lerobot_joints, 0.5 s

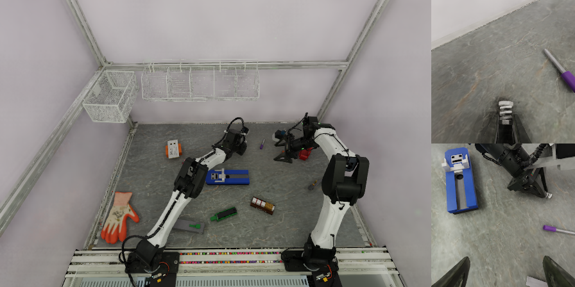R joints -7 118 99 -63 -44 -80, 436 -237 129, 18 68 -71, 97 -24 2, 83. L joints -33 157 127 -3 7 5, 581 -103 14, 63 -56 -54, -67 -74 0, 15. Camera -118 54 881, 63 0 -78, -1 -100 -1
{"right_j1.pos": -6.7, "right_j2.pos": 118.1, "right_j3.pos": 99.4, "right_j4.pos": -62.8, "right_j5.pos": -43.9, "right_j6.pos": -80.2, "right_grip.pos": 91, "left_j1.pos": -33.1, "left_j2.pos": 156.8, "left_j3.pos": 127.5, "left_j4.pos": -2.5, "left_j5.pos": 7.2, "left_j6.pos": 4.8, "left_grip.pos": 17}

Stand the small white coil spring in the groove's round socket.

{"right_j1.pos": -6.7, "right_j2.pos": 118.1, "right_j3.pos": 99.4, "right_j4.pos": -62.8, "right_j5.pos": -43.9, "right_j6.pos": -80.2, "right_grip.pos": 92, "left_j1.pos": -34.8, "left_j2.pos": 150.7, "left_j3.pos": 133.2, "left_j4.pos": -25.3, "left_j5.pos": 1.0, "left_j6.pos": 18.1, "left_grip.pos": 14}
